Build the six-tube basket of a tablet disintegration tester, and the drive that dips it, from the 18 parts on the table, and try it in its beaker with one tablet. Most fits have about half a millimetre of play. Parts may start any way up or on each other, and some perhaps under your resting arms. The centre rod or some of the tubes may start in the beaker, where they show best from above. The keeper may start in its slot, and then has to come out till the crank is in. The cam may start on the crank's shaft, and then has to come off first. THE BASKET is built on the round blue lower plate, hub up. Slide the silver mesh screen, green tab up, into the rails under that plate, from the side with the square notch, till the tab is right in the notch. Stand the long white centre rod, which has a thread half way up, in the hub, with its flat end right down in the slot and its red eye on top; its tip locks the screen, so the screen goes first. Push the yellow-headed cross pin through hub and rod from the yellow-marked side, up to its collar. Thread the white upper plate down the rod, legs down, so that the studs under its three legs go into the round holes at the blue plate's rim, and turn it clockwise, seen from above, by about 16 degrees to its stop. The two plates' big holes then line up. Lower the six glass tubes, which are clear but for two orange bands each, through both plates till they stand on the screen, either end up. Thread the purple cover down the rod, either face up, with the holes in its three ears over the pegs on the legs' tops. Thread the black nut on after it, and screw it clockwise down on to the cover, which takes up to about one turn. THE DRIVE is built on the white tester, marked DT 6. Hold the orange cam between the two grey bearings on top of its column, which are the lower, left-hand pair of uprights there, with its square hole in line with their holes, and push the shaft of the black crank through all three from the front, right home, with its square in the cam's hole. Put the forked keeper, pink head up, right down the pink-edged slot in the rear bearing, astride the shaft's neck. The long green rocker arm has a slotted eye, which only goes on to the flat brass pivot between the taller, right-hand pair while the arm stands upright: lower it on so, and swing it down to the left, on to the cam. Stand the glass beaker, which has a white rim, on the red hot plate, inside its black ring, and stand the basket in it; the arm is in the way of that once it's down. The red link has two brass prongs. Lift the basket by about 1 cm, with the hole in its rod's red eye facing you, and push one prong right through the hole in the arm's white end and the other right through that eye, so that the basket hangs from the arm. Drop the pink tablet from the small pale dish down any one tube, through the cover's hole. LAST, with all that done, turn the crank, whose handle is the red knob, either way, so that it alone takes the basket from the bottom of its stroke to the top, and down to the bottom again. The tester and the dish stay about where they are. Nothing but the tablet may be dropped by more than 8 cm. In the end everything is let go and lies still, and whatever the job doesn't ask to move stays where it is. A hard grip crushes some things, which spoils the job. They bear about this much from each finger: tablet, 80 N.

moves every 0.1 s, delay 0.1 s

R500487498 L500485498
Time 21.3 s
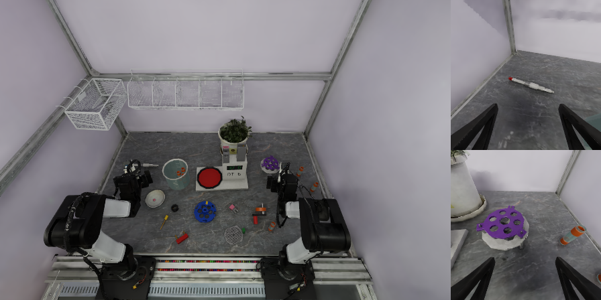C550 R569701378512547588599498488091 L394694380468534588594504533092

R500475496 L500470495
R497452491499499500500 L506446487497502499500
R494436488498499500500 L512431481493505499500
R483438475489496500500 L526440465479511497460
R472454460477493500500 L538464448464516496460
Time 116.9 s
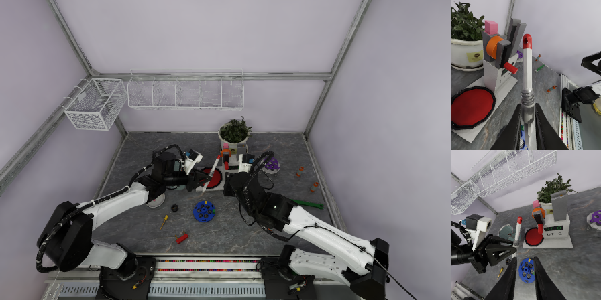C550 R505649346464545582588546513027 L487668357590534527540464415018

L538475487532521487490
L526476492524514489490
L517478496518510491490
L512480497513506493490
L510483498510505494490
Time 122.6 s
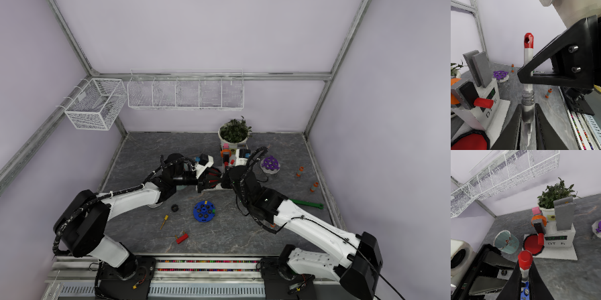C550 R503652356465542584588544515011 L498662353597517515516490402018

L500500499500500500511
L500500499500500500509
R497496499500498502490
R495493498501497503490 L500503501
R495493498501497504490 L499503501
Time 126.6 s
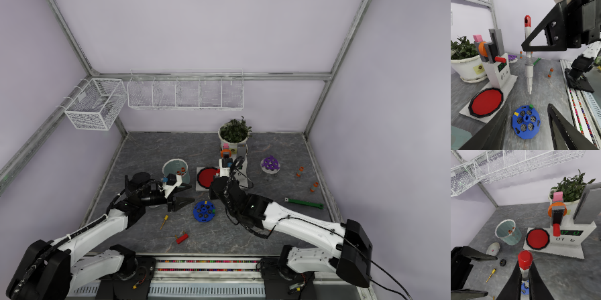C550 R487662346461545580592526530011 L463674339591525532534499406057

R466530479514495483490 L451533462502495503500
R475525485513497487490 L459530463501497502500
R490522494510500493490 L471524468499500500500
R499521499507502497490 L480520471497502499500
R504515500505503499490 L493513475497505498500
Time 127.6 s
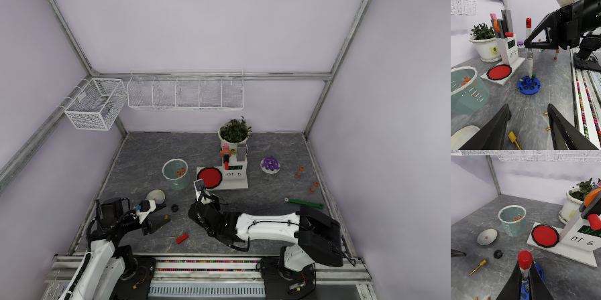C550 R476675341463540584592507538011 L444686326587527542543506410057

R504505497 L502498496499502498500
R502503498 L501498498
L500498499
hold
hold
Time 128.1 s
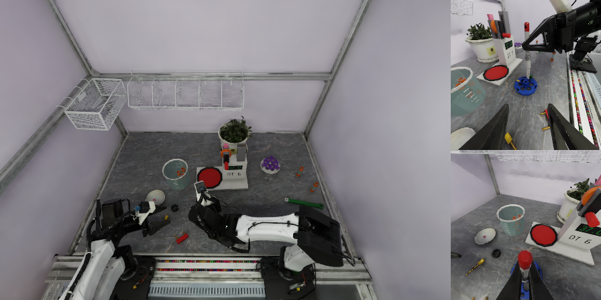C550 R477676340464539585593505537011 L444686325588525541541503409057

L500498501
L500498502
L500498502
L500497502
L500498502
L500498502
hold
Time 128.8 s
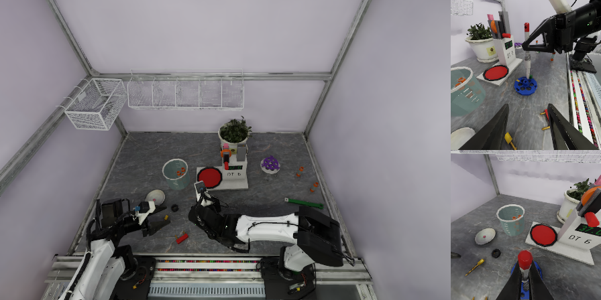C550 R477676340464539585593505537011 L444686325588525541541504409057

hold
hold
hold
hold
hold
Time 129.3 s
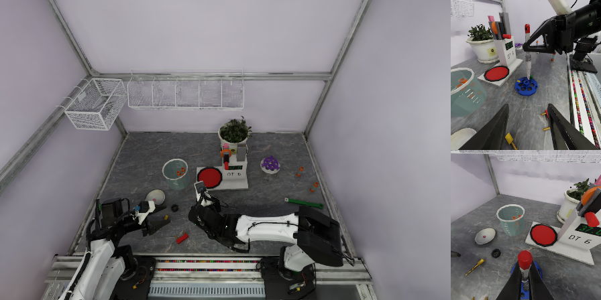C550 R477676340464539585593505537011 L444685325588525541541504409057

R501503503
R501505505502500501490
R501507507503500501490
R500506507504499502490
R499500507503499502490
R499495506502500503490
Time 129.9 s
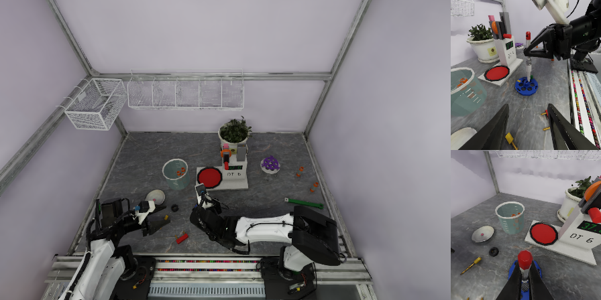C550 R477681341464538585592503538011 L444685326588525541541504409057

R498493505502500503490
R498494504
R499496504
R500497504
R500498504
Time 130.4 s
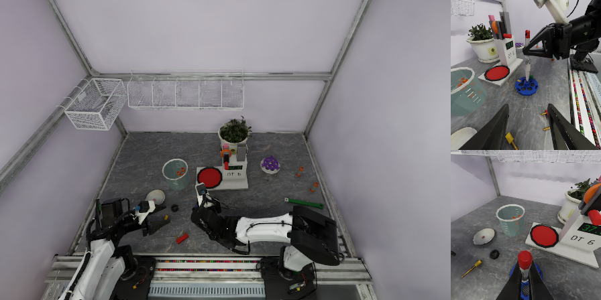C550 R477679341463536586592505538011 L444685326588525541542504409057

R500499502
hold
hold
hold
hold
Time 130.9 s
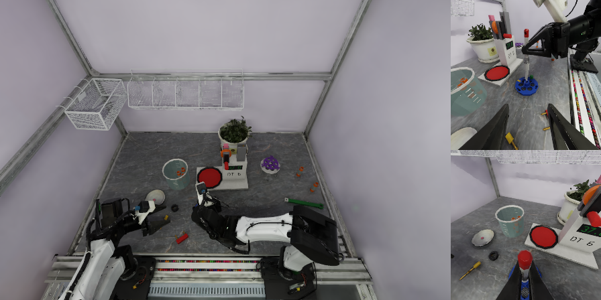C550 R477679342463536586592505538011 L444685326588525541542504409057

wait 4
R500503500
R500506500
R500507500
R500509500
R500508500
R500507500
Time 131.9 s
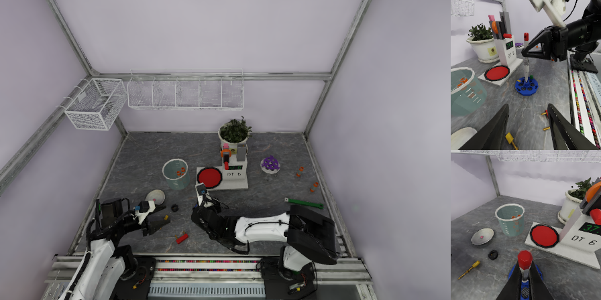C550 R477681342463536586592504538011 L444685326588525541541504409057

R501507499
R501508499
R501507499
R500507499
R500507499
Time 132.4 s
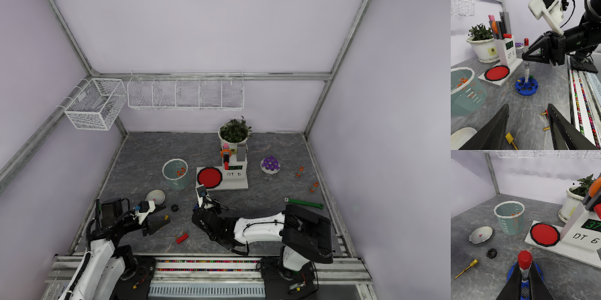C550 R477684342463536586592504538011 L444685326588525541541504409057

R500508499
R501511499
R501513498
R501510498
R501508498
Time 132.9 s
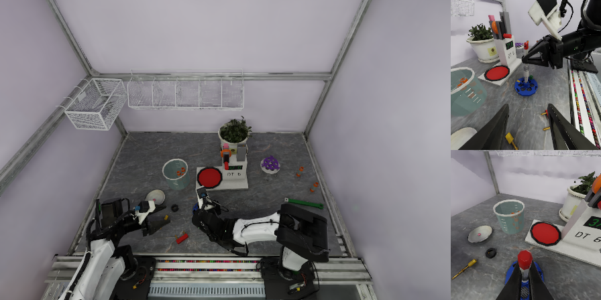C550 R476686342463536586592504538011 L444685326588525541541504409057

R501509498
R500508498
R500506498
R501502499
R501501499
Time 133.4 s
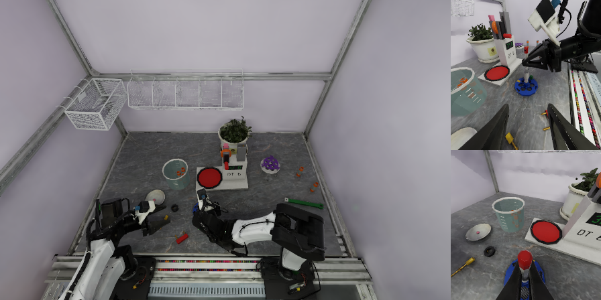C550 R476689342463536586592504538011 L444685326588525541541504409057

R501501499
hold
hold
R501503500
R501505500
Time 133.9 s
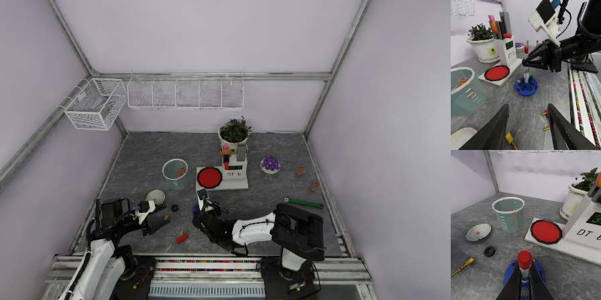C550 R477689342463536586592504538011 L444685326588525541541504409057

R501506500
R501507500
R501507500
R501507500
R501507499
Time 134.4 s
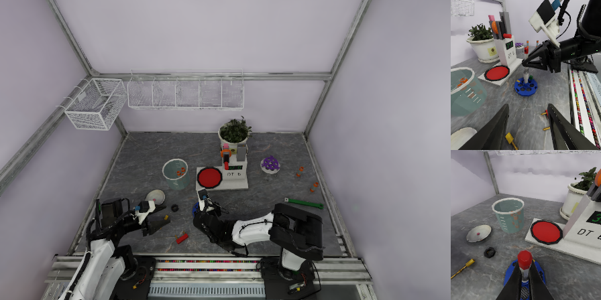C550 R477689342463534586592506538011 L444685326588525541541504409057

R501507499
R500500500500500500490
hold
hold
hold
R500500498500497500490 L499501501492499501478
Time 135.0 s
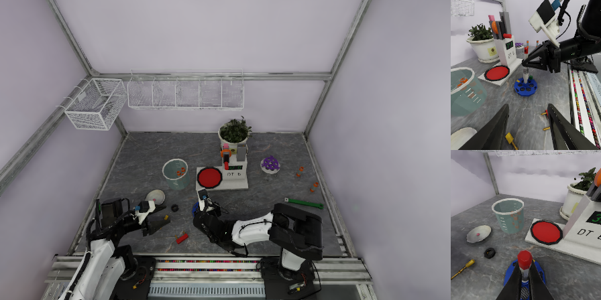C550 R477689342463534586592506538011 L444685326588525541541504409057

R500500496500494500490 L499503502485497503478
R500500493500491499490 L497506504474495507488
R499501491499489498490 L495510504466493510500
R498501490499488497490 L492514505459490514500
R498501489499487497490 L491518503456488518500
